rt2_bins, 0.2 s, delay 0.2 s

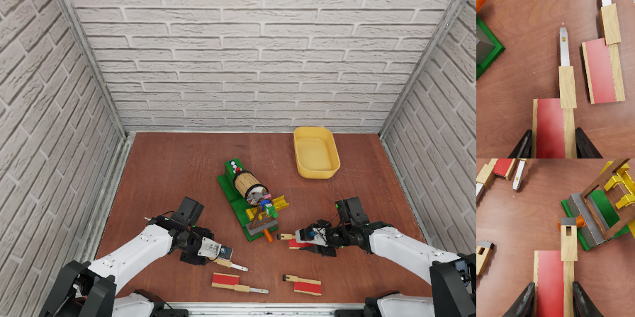R 215 -135 71, 16 71 -68, 97 2 24, 39. L 183 155 62, 9 -42 -90, -94 27 -22, 40. Camera -131 70 901, 63 0 -77, 0 -100 0

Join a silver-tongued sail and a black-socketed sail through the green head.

0 141 122 137 134 103 132 162 130 125 143 132 102 132 161
